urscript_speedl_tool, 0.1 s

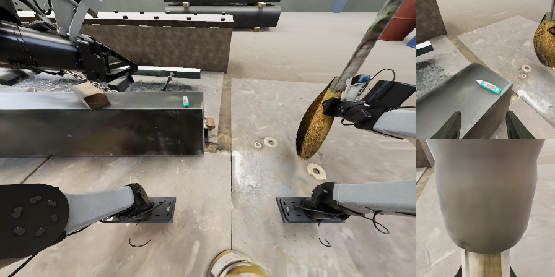R 530 320 433, 22 38 90, 97 0 -23, 26. L -202 122 325, 65 42 64, 71 -2 -71, 49. Camera 602, 0 80 60, 100 0 0

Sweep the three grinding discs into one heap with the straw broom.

speedl(in_tool([-0.020, 0.080, -0.043, -0.06, 0.01, 0.04]), a=5) # right
rq_move(255) # right
speedl(in_tool([0.000, 0.000, 0.000, 0.00, 0.00, 0.00]), a=5) # left
rq_move(122) # left
